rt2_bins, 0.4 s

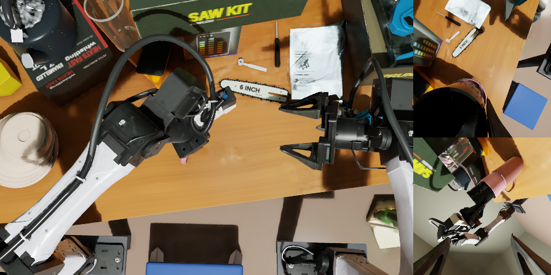R 277 -151 286, 13 93 -33, -64 -18 -75, 91. L 288 12 237, 22 -43 -88, -87 -50 3, 11. Camera 109 -3 954, 22 1 -98, 3 -100 0

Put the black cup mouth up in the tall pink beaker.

0 128 128 128 128 128 128 0 127 129 122 128 127 128 255
